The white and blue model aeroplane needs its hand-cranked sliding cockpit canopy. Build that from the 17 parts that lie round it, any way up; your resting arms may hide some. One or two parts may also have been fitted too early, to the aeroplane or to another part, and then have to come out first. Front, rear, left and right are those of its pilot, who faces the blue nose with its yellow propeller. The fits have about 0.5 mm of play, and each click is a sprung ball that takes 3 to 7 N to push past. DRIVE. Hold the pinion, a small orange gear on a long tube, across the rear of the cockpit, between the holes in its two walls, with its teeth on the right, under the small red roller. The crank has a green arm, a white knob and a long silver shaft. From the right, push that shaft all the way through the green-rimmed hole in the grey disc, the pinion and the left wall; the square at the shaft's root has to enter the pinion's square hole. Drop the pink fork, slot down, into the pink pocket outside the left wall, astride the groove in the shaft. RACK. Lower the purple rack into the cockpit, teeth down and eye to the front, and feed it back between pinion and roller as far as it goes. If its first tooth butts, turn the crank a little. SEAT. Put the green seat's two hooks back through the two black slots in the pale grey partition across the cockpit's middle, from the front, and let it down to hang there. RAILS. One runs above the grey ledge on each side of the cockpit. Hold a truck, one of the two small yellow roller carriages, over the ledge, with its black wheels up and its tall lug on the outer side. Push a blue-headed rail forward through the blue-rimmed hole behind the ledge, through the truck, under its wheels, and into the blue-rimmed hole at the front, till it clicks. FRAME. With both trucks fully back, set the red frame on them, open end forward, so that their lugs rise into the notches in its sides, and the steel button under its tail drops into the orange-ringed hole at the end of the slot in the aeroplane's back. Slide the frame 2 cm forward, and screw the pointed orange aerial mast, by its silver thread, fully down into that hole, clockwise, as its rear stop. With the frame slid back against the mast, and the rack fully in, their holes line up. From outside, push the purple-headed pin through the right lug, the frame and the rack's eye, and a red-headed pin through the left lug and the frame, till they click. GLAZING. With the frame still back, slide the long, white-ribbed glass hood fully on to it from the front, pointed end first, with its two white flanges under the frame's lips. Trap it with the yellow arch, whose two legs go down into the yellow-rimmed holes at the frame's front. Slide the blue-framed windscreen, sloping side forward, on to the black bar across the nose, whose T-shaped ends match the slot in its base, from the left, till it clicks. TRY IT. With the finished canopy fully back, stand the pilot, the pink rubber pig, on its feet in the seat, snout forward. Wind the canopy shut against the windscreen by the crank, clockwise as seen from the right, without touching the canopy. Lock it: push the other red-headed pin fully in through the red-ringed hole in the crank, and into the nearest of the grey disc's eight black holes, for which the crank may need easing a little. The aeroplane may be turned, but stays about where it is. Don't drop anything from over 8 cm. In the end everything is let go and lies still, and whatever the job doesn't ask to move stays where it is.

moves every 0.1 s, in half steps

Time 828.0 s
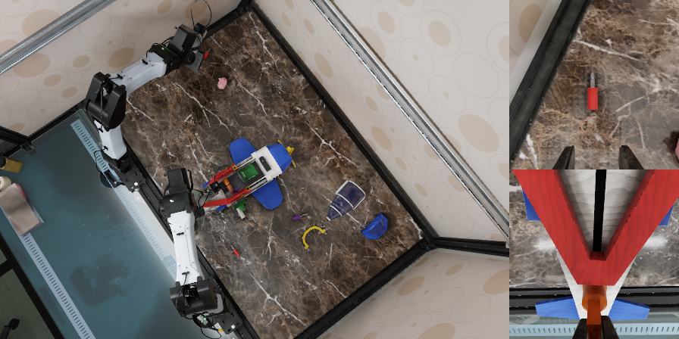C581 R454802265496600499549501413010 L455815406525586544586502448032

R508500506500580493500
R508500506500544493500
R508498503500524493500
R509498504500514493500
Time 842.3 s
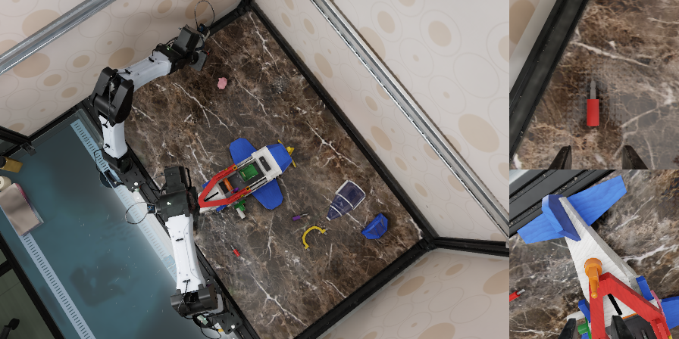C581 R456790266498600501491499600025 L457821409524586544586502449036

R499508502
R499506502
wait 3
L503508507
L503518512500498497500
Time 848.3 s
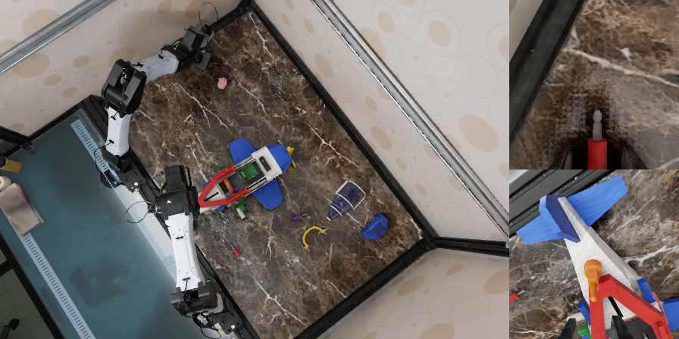C581 R456791266498600500491500600025 L459834416526586544586500449036

L498500496
L498500496
L498500496
L498500496
L498500496
L499500494
L498500496
L498500496
L499500494
L498500496
L497500493
L498500496
L497500493
L500500500
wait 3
L500500500500500500464
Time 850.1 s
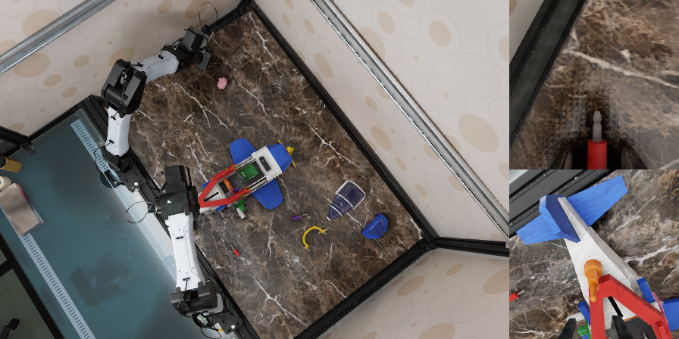C581 R456791266498600500491500600025 L459834416526586545586500449026

L500500500500500500464
L500500500500500500485
L500500500500500500490
L500500500500500500490
L500500500500500500490
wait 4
R500498500500500500493 L500490500
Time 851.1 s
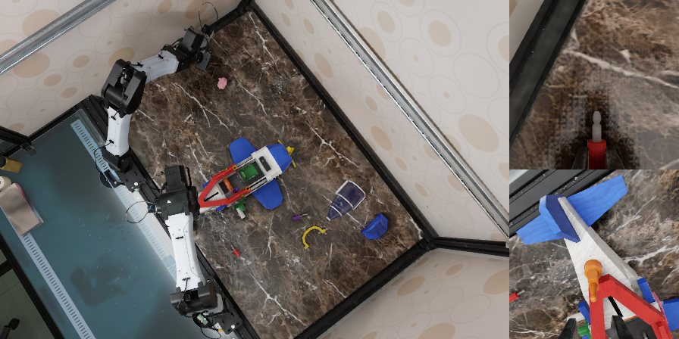C581 R456791266498600500491500600024 L459834416526586545586500449012

R500494500500500500493 L500480500
R500488500502500501485 L505454493500504500490
R500484497503500500489 L508428489499506502490
R513476502502518504492 L535406454498530506490
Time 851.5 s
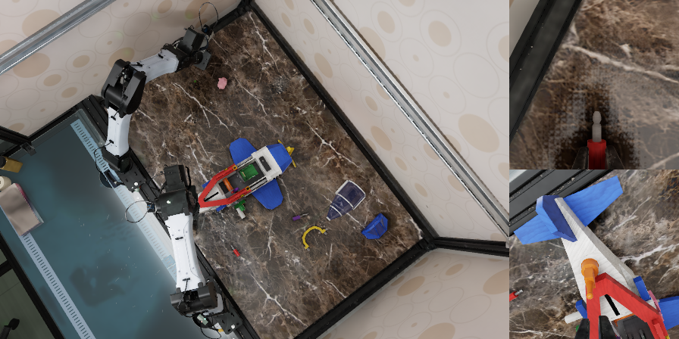C581 R455790267497600501491498600006 L459833415525587542586500449012

R528468505503536507500 L564384421499554509490
R547472514502560511500 L581372391500572507490
R562484517498578516500 L590376368499584509490
R566494515494588518500 L575386354499588509490
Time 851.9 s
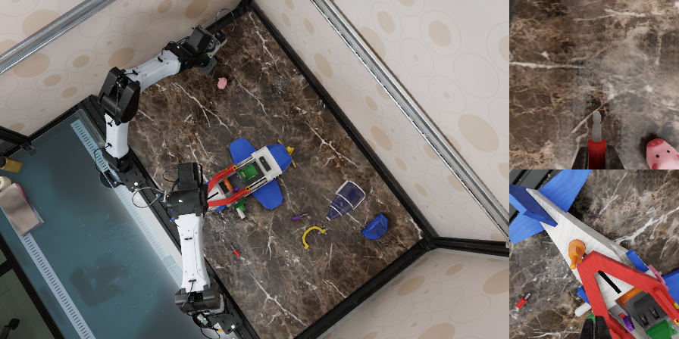C581 R464786269494600505520497598002 L470819400533589531566502424012

R564496517493592520500 L554396352497588510490
R560498519493592520500 L536402346497588508490
R560500516492594521500 L528402341497590505490
R561500514492594521500 L520412332497594500490
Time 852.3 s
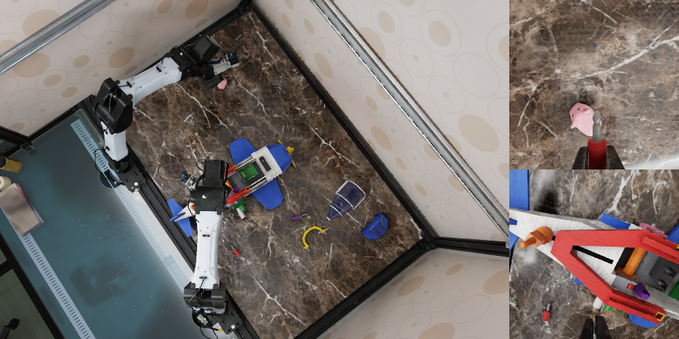C581 R475787272488599506563503578002 L477808379537592513529502404012

R564498514494594523500 L517420325498598499490
R567496513494594523500 L511438321497600498490
R568496515495594524500 L502458315494602498490
R569496513495594524500 L492480312492602497490
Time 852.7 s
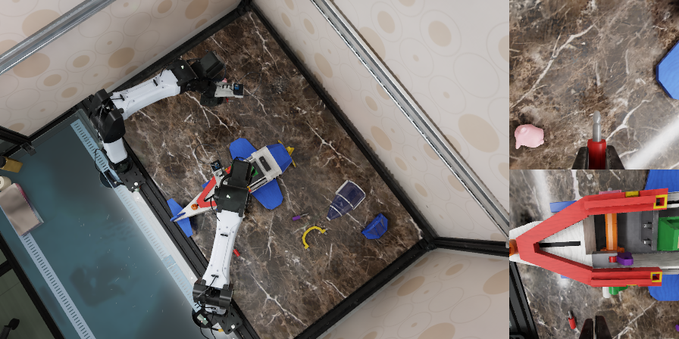C581 R488787273482598509591513540002 L481801354539592493482501402012

R571496511494594525500 L483494311492602497490
R572494510494592525500 L471498314491602491490
R575494509496592526500 L463494318490602486490
R574498504495592528500 L455496333488596482490
